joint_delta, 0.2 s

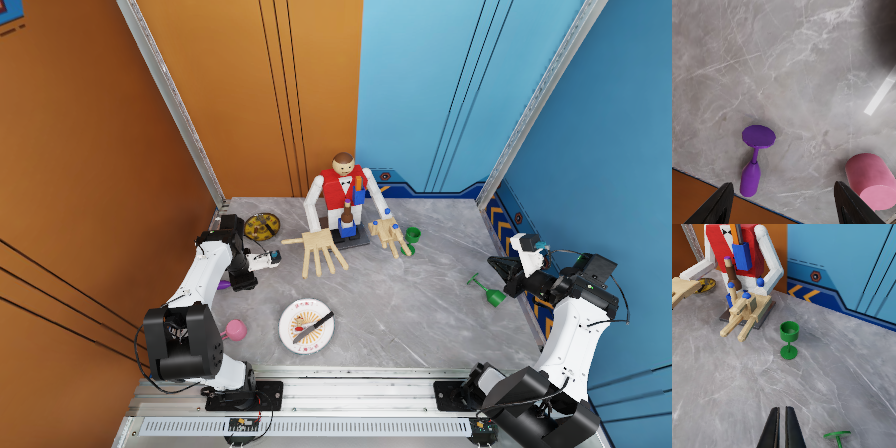R joints -44 60 59 -56 -65 -56, 261 -344 278, 78 50 -37, 53 -85 -1, 5. L joints 5 86 69 -63 1 75, 297 331 133, 17 1 -98, -93 -34 -17, 68. Camera -123 55 885, 64 1 -77, 0 -100 -1

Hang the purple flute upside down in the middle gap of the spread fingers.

R460486463493402450501 L464541511519401510501
